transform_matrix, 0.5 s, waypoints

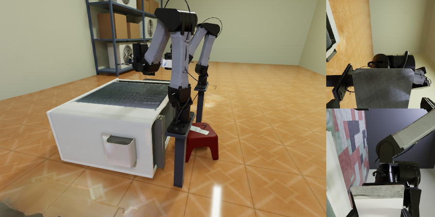R 175 -12 530, 0 100 -1, 1 1 100, 44. L 246 12 538, -1 -100 -2, -4 -2 100, 87. Camera -136 929 664, 31 -87 -39, -94 -33 0
right matrix: -1.000 0.014 0.004 0.175 0.005 0.013 1.000 -0.012 0.014 1.000 -0.013 0.530; gripper: 0.044
left matrix: 0.999 -0.041 -0.010 0.246 -0.011 -0.019 -1.000 0.012 0.041 0.999 -0.019 0.538; gripper: 0.087

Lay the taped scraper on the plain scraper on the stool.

right matrix: -1.000 0.016 0.006 0.176 0.006 0.012 1.000 -0.011 0.016 1.000 -0.012 0.530; gripper: 0.034
left matrix: 0.999 -0.051 0.006 0.247 0.005 -0.021 -1.000 0.002 0.051 0.998 -0.020 0.538; gripper: 0.078
